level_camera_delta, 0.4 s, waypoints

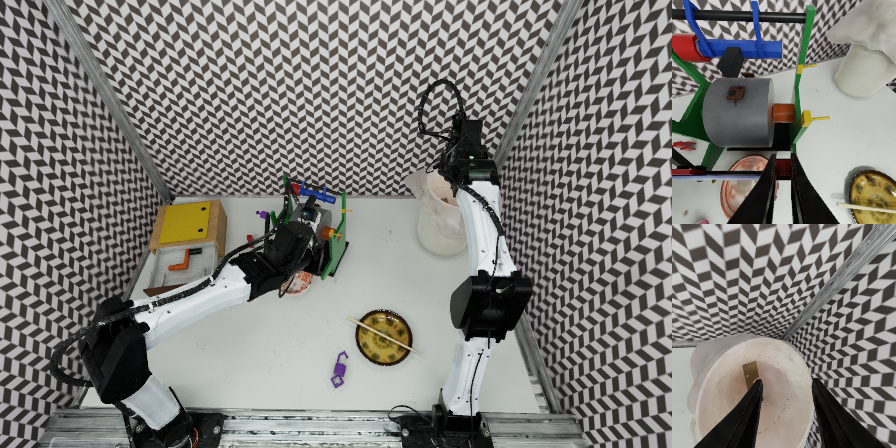R 332 550 655, 44 50 74, 87 -43 -23, 50. L -62 685 489, 33 58 75, 92 -2 -38, 15. Camera 887, -1 78 63, 100 1 0

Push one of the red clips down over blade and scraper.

R500500500500500500501 L493533491492500508485
